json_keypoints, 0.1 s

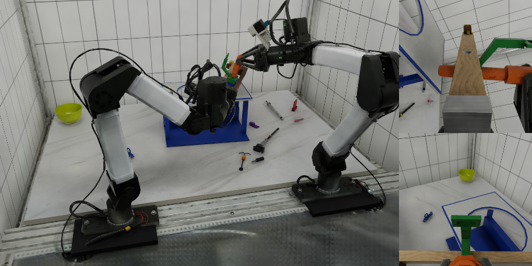R 297 -114 329, 48 85 -21, 88 -48 3, 23. L 225 -50 254, 88 -47 -2, -11 -26 96, 24. Camera -759 259 685, 85 -19 -49, -22 -98 0
{"right": {"points": [240.1, -215.9, 355.0, 278.7, -103.4, 328.5, 316.1, -124.0, 330.0]}, "left": {"points": [118.6, 6.3, 256.8, 222.0, -55.7, 275.1, 227.0, -44.3, 233.0]}}

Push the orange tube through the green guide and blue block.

{"right": {"points": [239.9, -217.4, 350.8, 288.5, -109.9, 326.9, 306.0, -119.5, 327.5]}, "left": {"points": [117.4, 4.4, 262.2, 221.1, -56.1, 271.5, 223.6, -51.5, 252.2]}}
